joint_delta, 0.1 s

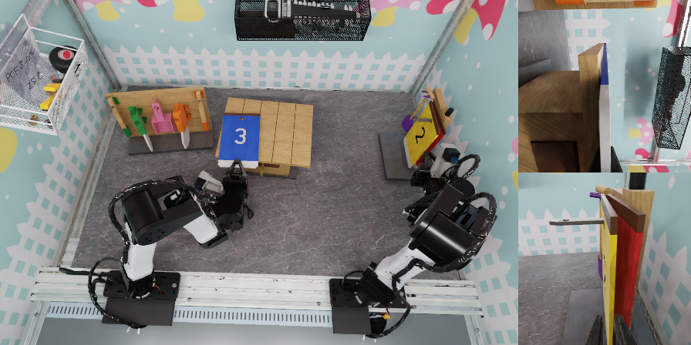R joints -41 95 24 64 -36 -3, 359 -485 152, 99 -9 -11, -9 -100 0, 11. L joints -57 113 31 82 -57 -90, 326 60 134, 100 0 0, 0 0 100, 4. Camera -139 -19 922, 48 2 -87, 4 -100 0

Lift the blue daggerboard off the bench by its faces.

R503487498487500512499 L498491499493498500496
